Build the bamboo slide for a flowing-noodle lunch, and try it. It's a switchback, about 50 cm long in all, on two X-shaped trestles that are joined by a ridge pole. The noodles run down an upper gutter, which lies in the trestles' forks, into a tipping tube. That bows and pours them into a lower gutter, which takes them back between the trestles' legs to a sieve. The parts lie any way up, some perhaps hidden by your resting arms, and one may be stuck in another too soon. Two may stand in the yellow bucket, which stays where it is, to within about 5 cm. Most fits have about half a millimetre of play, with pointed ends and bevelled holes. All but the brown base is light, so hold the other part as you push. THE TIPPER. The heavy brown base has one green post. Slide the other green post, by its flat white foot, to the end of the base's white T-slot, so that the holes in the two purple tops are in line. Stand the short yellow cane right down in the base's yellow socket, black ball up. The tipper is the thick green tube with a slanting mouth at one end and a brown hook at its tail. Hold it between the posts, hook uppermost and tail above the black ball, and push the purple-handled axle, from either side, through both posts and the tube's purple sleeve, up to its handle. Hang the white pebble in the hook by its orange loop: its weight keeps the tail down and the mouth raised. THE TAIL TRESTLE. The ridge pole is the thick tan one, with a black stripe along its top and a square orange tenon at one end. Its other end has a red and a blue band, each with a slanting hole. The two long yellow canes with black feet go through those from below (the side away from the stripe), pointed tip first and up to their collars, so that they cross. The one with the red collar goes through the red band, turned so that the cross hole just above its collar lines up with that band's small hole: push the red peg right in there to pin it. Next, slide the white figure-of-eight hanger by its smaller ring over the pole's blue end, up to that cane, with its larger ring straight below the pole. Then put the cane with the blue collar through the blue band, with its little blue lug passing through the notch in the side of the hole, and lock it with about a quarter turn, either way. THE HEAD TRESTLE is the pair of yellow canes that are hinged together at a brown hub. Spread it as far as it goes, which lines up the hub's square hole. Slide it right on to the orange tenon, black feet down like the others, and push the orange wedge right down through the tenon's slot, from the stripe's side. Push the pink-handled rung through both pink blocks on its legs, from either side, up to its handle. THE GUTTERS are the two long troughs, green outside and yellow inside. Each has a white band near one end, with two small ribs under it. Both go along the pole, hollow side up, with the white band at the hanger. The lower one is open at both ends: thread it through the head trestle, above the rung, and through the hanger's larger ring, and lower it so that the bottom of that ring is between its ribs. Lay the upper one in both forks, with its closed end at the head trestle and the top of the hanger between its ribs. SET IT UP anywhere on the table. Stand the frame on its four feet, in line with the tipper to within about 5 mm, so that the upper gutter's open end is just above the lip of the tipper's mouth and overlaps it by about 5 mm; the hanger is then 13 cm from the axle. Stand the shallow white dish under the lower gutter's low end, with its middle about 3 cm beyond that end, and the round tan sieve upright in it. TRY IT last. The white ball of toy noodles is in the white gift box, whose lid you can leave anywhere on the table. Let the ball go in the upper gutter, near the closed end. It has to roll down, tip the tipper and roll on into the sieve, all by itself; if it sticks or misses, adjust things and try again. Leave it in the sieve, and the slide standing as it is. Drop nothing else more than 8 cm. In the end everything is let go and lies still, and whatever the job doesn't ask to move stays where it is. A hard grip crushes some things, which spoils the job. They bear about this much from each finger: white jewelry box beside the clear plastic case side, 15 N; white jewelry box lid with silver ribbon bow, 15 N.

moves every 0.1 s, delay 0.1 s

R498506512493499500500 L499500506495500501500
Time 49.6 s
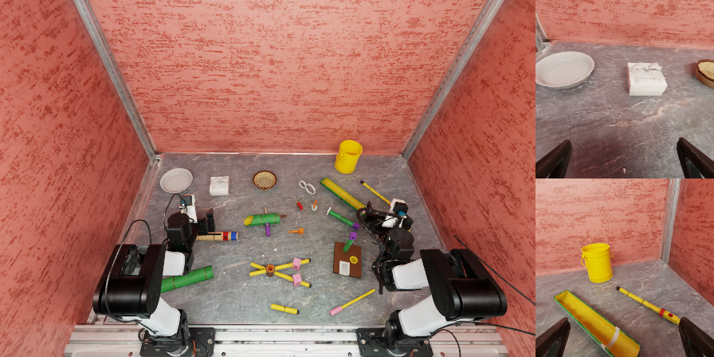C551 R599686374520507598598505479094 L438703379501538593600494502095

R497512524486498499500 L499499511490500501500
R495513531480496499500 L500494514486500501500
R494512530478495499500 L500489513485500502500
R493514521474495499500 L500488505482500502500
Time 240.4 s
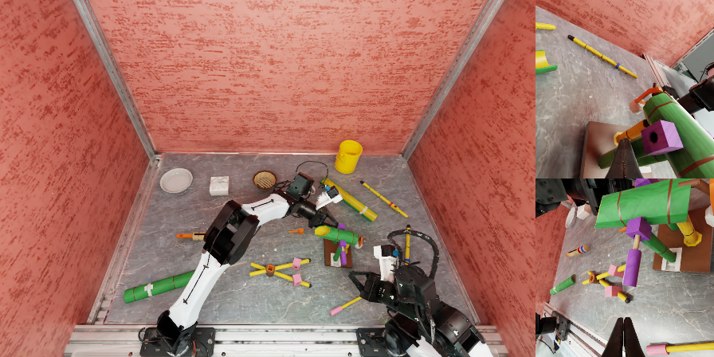C551 R559688317444556561576565509000 L561699360588531463484446417000

R500502499
R500502498
R499501498
R499501498
hold
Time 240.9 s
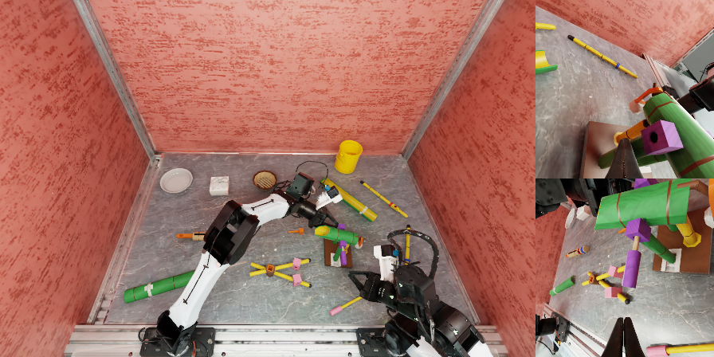C551 R559689317444556561576565509000 L561699360588531463484446417000

hold
hold
R498503503
R496505507
R495506510
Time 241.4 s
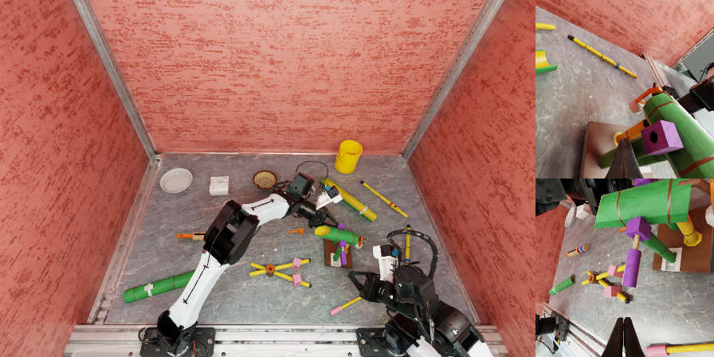C551 R559689317444557560576564509000 L561699360588531463484446417000

R496501509
R496497508503499502500
R495496508503498502500
R494498509502498502500
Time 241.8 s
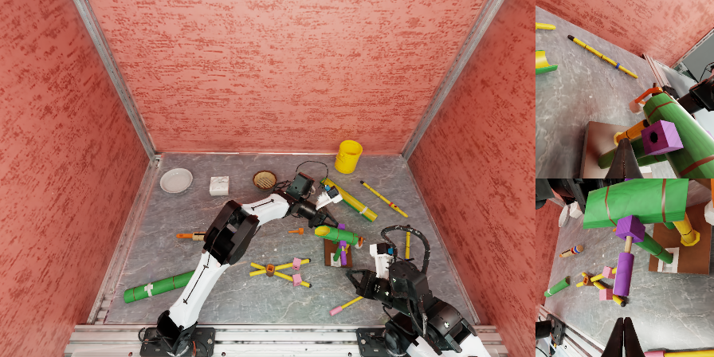C551 R558692320445559560577564507000 L561699360588531463484446417000

R494500509
R494498508503498501500
R495496506504498501500
R496494504504499501500
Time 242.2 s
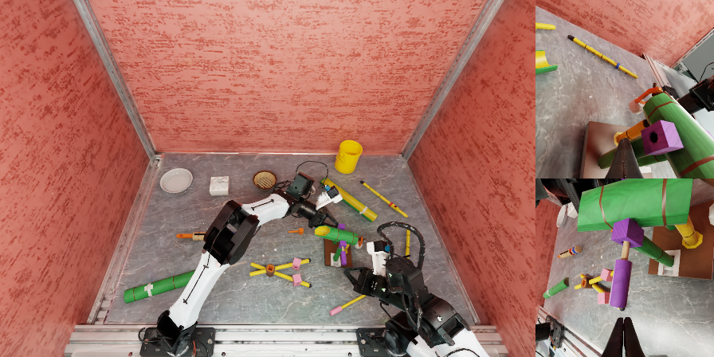C551 R557693322445560559577564506000 L561699360588531463484446417000

R497495503503499501500
R498496502
R499496502
R499497501
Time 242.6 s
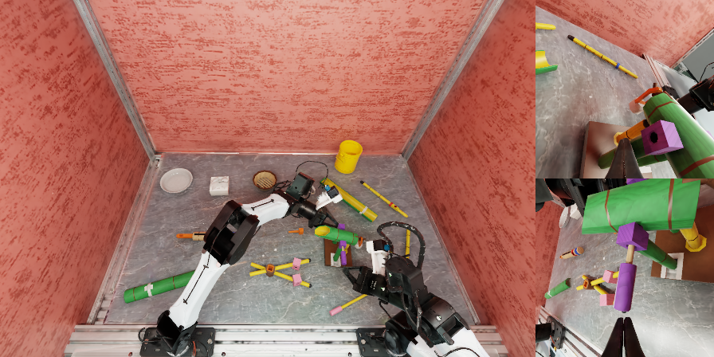C551 R557693322445559559576564507000 L561699360588531463484446417000

R499497501
R499498501
hold
hold
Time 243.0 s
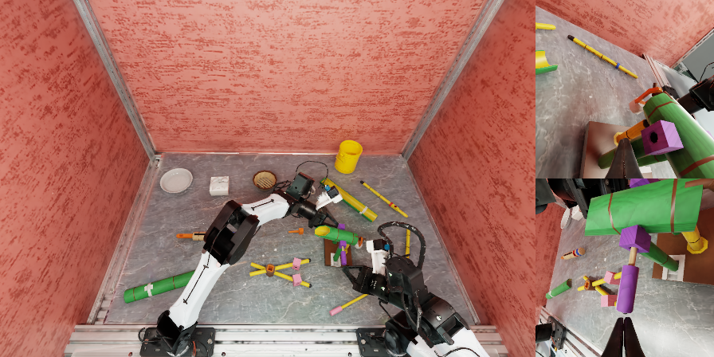C551 R557692323445558560576564508000 L561699360588531463484446417000

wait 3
R500500502
R501499505
R500499507
R500499508
